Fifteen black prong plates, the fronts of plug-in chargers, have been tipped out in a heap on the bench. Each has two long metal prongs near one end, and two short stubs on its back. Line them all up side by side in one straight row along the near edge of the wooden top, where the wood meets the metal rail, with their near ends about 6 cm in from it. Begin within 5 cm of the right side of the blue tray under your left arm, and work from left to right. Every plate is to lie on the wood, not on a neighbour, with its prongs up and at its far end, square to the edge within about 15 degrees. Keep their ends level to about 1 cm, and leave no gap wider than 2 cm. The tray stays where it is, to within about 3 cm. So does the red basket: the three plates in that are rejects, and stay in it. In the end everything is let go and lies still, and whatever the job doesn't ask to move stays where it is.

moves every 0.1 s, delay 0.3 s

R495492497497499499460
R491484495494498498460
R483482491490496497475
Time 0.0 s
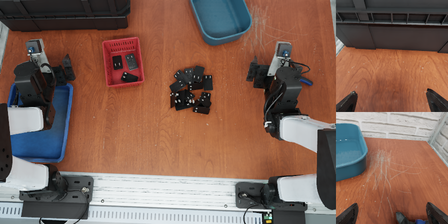C574 R579694347515541590599491488094 L413700347485546587599502515093

R476482491487495495495
R473495485482494494500
R473507479477494492500
R474511474474494492500
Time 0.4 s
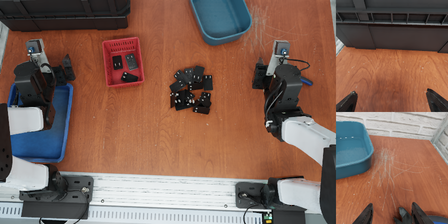C574 R575690346512546588599489492052 L413700347485546587599502515093

R473508473474493491500
R472505473475493492500
R472504471475492493500
R474506471475492493500
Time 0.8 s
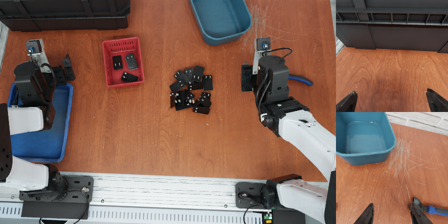C574 R563690341505562578598484506051 L413700347485546587599502515093

R475510471474492493500
R475511471475491494500
R475509471476491496500
R477507472478491497500
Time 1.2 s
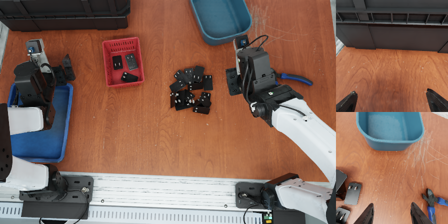C574 R552689335501577564596481521051 L413700347485546587599502515093

R477505474480491498500
R478504476481491498500
R478503477482491498500
R479502478483491499500
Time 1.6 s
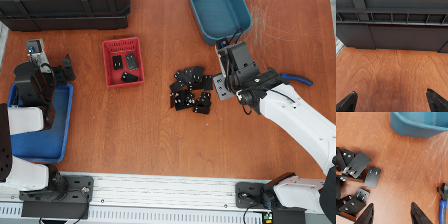C574 R544692329498589546592484535051 L413700347485546587599502515093

R481501479485492499500
R488501483488494499500
R490500485489494499500
R491500487490495499500
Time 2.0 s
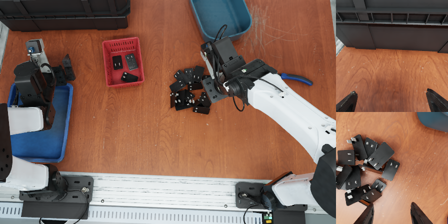C574 R536693325495595531588490546051 L413700347485546587599502515093

R490499488491494499500
R491499490493495499500
R492499490493495499500
R492499490493495499500
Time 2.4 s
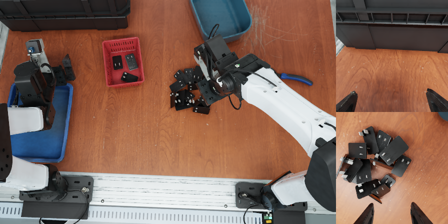C574 R533693322493597523586494550051 L413700347485546587599502515093

R491499490493495499500
R492499490493495500500
R494499492494496499500
R497499494496497499500
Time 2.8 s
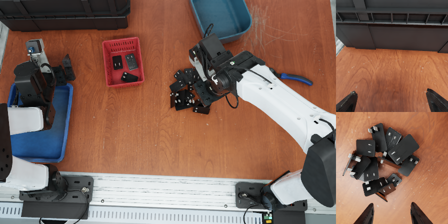C574 R531693320492598518585497553051 L413700347485546587599502515093

R498498495497497499500
R499498495497498499500
R499498495497498499500
R499498496498498499500
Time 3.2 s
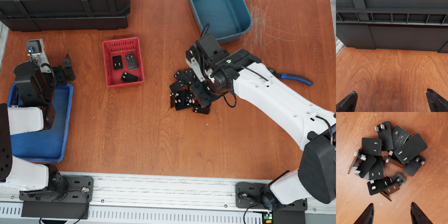C574 R529694319491599515584499555051 L413700347485546587599502515093

R499498497
R499500498
hold
hold
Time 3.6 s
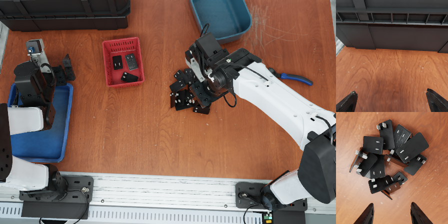C574 R529693318492599513583500556051 L413700347485546587599502515093

hold
hold
hold
R503500505500493503488 L500496495497500499460
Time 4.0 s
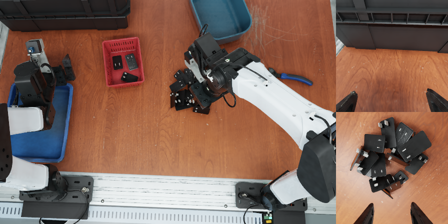C574 R529693318492599512582500557051 L413700347485546587599502515093

R506501510501487506488 L500492490493500498460
R508503514502481508493 L501486486491500498460
R510504517503479509500 L501484485490500498475
R508506514504476510500 L500487484488500497485
R507508511503474510500 L500490483486500496500
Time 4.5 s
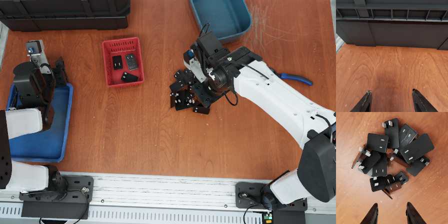C574 R529693319488599511578502562039 L414699345486550586599503515049

R507509509504474510500 L500491480484500496500
R506509510504474511500 L501489479484499496500
R506510509505474511500 L501489478484499496500
R506510509505474511500 L501489477484499496500
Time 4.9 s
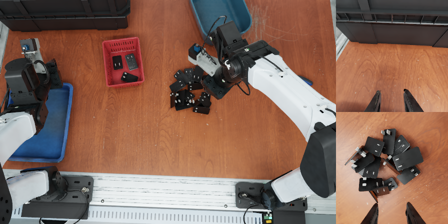C574 R533693325477597511564506577039 L414693341487557581599502515030

R505509508506474511500 L501490477484499496500
R505509508507474512500 L501489478485499496500
R505508509508475512500 L501488479486499496500
R505506509508476513500 L501488480488499496500
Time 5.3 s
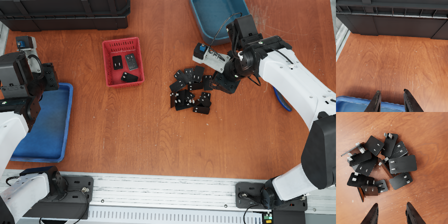C574 R536695329466594509544507590039 L415689335488568572599502514030

R502504506506482510500 L500490485492499497500
R500501506507483510500 L500490487493499497500
R499499508507485510500 L500489489494499498500
R500498509507485510500 L500486492495500498500
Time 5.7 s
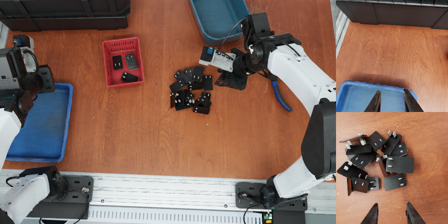C574 R540698333456590506523504597039 L415686330489577563599502515030

R501499507505490508500 L499486495
R502500505505490508500 L499489497
R502500504505490508500 L499491499
R502500506505489509500 L499490501
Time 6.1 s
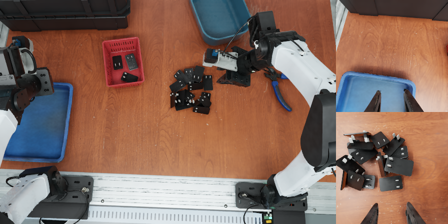C574 R540698335449586505508499600039 L415685327491582557599501515030

R502500505504491508500 L498489502
R500499502503494506500 L498488503
R499498499501496505500 L498489503
R499498498500498504500 L499493502
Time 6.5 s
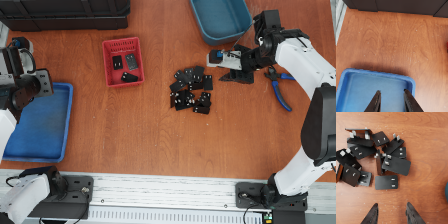C574 R542699337444583504499494600039 L415686325491583555599501515030

R499499498499499503500 L500498501
R500500498499500503500
R500500498
R500501498
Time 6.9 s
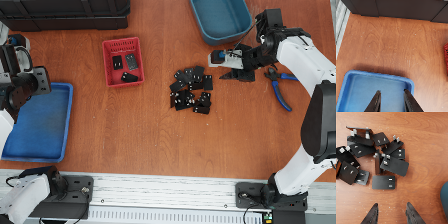C574 R541699338442581504494490599039 L415683326491582557599500515030

R500501497
R500502497
R500502497
R501502497
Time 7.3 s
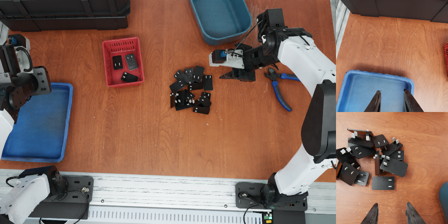C574 R541698338440580504494490599039 L415683326491582557599500515030

R501502498
R501502498
R493512498
R486521498
R483526499
R480525502
R483519506
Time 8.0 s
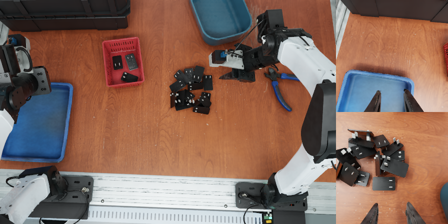C574 R541699338440580504494491599039 L415683326491582557599500515030

R486514509503501500500
R490510508503501499500
R492508507503501499500
R495505505
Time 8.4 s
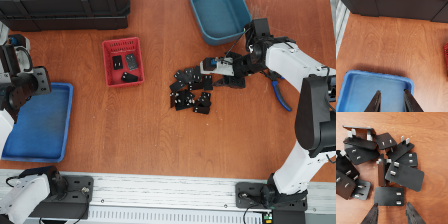C574 R536707336440580501493494600039 L415683326491582557599500515030

R497504504
R498503503
R498502503
R498502502
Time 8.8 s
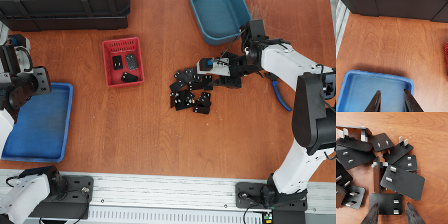C574 R534709337439580502494493600039 L415683326491582556599500515030

R498502502
R499502502501501498494
R500502502501501498494
R501502501500501499489
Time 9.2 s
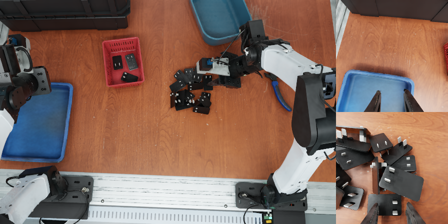C574 R534709337439579503494492600039 L415683326491582556599500515030

R501501501500500499489
R501501500500500500489
R501500500500500500489
R500499500500500500489
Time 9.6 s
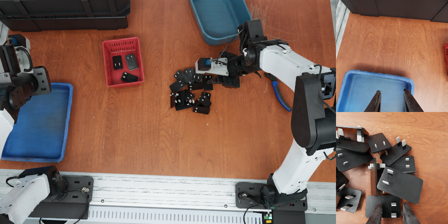C574 R533710338440580503495492600027 L415683326491582556599500515030

R500499500500500500491
R500499500500500500494
R500499500500500500495
R500499500500500500495
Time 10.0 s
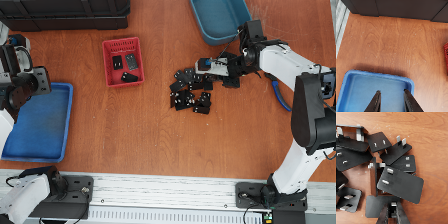C574 R534710338441580503495492600010 L415683326491582556599500515030

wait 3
R500494500500500500504
R500489500
R500476501
R500464501
R499453503
R499445505504500501500
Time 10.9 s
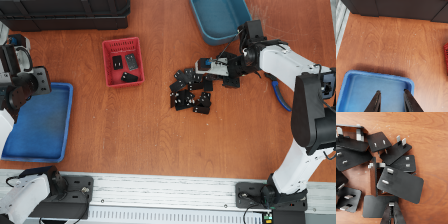C574 R534710337441580503495493600005 L415683326491582557599500515030

R499457503503500501500
R500472500
R500485498
R500489499
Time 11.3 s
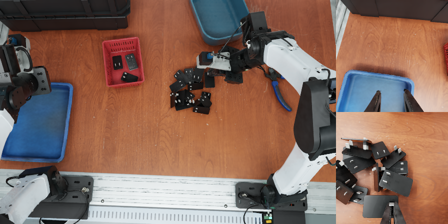C574 R534701338441581503495493600005 L415683326491582557599500515030

R499488501
R499488503503500501500
R499488504503500501500
R499489504503500501500
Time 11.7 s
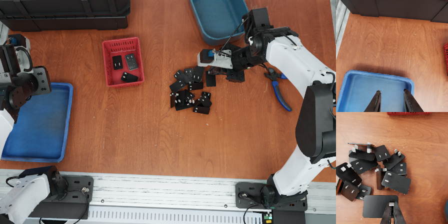C574 R534698337441581501495494600005 L415683326491582557599500515030

R499491503
R499496501
hold
hold
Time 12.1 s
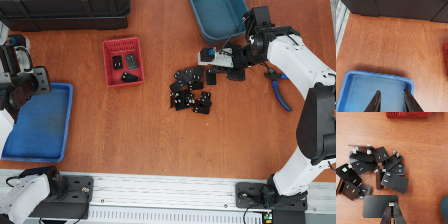C574 R534696338441581503495493600005 L415683326491582557599500515030

hold
R487498493
R474494486
R464491480
R462494477499502500500
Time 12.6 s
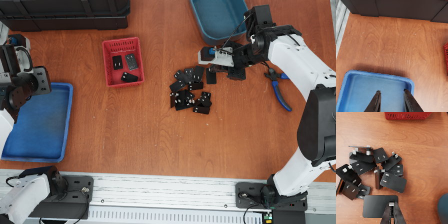C574 R534695338441580503495492600005 L415683326491582557599500515030

R465498478499504500500
R467503480498505499500
R466505481498505499500
R465505483499505499500
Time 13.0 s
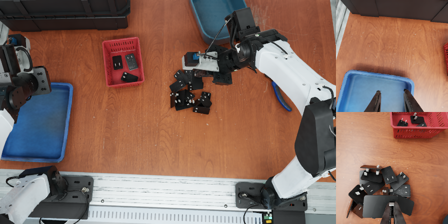C574 R521691331440580501492492599005 L415683326491582557599500515030

R465505483500505499500
R465505484500505500500
R465504484501506500500
R465504485501506500500
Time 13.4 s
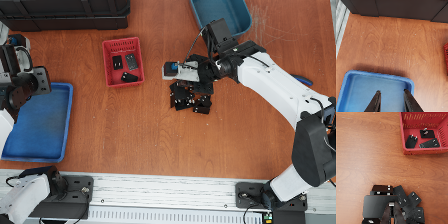C574 R509690323440580499492495600005 L415683326491582557599500515030

R465504485501506500500
R464504486501506500500
R467505489501506500500
R465505491501505501500
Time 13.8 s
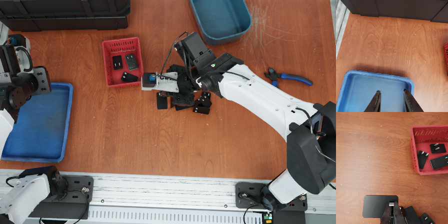C574 R496690315440580499493496600005 L415683326491582557599500515030

R462505492501505501500
R465506496501505501500
R463507494501505501500
R462507493501505500500
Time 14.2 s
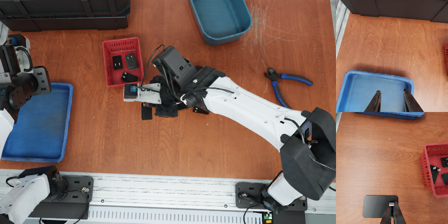C574 R486690308440580499494497600005 L415683326491582557599500515030

R469507497501505500500
R467507496502504501500
R467508495501505501500
R462509493501504501500
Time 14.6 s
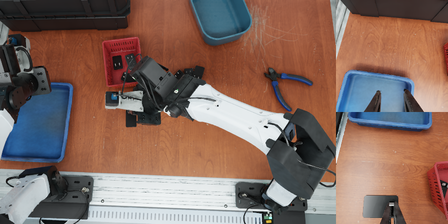C574 R475689302440580499495498600005 L415683326491582557599500515030

R459509490501504501500
R461510491502504501500
R463511493502504501500
R466513494502504501500
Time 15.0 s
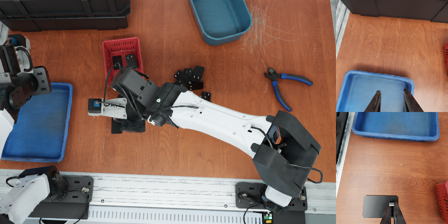C574 R465690297441580498496499600005 L415683326491582557599500515030

R467515495501504501500
R470517496501504501500
R471518496502504501500
R473519497502504501500
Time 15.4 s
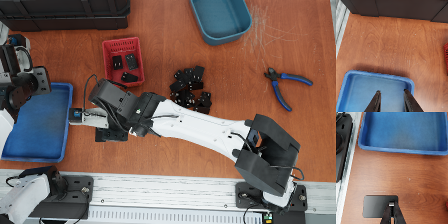C574 R455691292441580498497500600005 L415683326491582557599500515030

R473519497502504502500
R475521499502503502500
R477523501502503502500
R481525503502503502500
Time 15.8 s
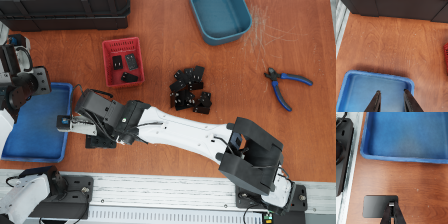C574 R449694288441581498498501600005 L415683326491582557599500515030

R485526505502503502500
R488526506503502502500
R490525506503502502500
R492524505503502502500
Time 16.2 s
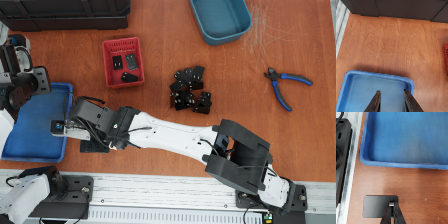C574 R444699286442581498499501600005 L415683326491582557599500515030

R493524504
R493526504
R492528503
R492528503
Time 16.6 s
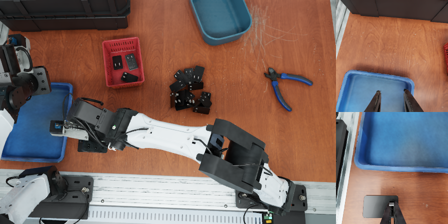C574 R442700287440580500500500600005 L415683326491582557599500515030

R491525503
R491518504
R491513505502501502500
R491509506502501502500
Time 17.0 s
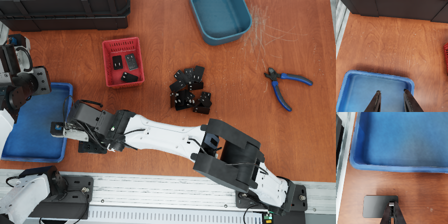C574 R442705286441581500500501600005 L415683326491582557599500515030

R491509506503501502500
R491510505502501502500
R493511505
R494511504
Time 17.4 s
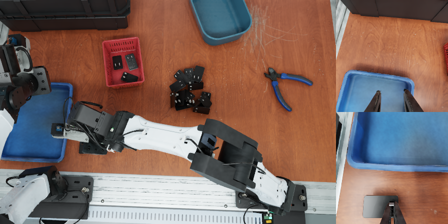C574 R441706286441581499500501600005 L415683326491582557599500515030

R496506504
R497500503
R497497502
R498497501
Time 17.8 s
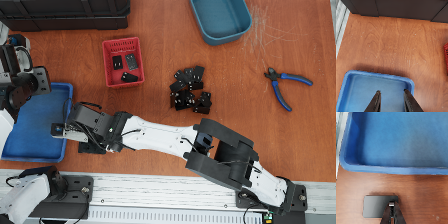C574 R440709287441581500501500600005 L415683326491582557599500515030

R499498500
hold
hold
hold
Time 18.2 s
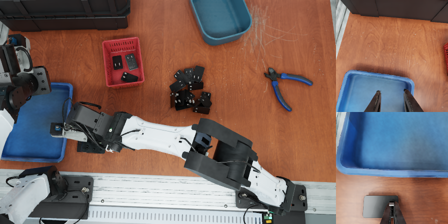C574 R439709288440580501501499600005 L415683326491582557599500515030

hold
R501500500500500500514
R501500500500500500514
R501500500500500500510
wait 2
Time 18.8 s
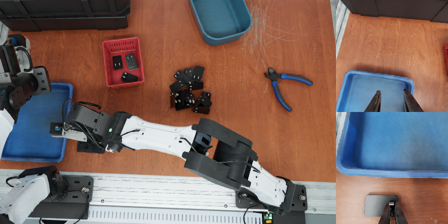C574 R439709288440580501501499600013 L415683326491582557599500515030

hold
R503496500
R505491500
R511479501
R516468501
R527461507
R535460512500501501500
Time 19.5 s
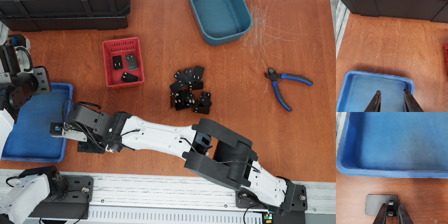C574 R439709288440580501501499600018 L415683326491582557599500515030

R537468514499501501500
R541483515498501500500
R543495513497500500500
R546500511497499501500
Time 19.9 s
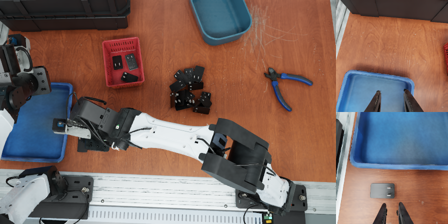C574 R445699289439579503503498600018 L415683326491582557599500515030

R532496508498498502500
R528490510500498505500
R528487512500498507500
R537490512499498506500
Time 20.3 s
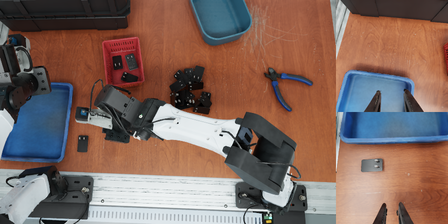C574 R459699295441581503507501600018 L415683326491582557599500515030

R527490509499498505500
R527490511500498505500
R530492510500497505500
R538494509499497505500
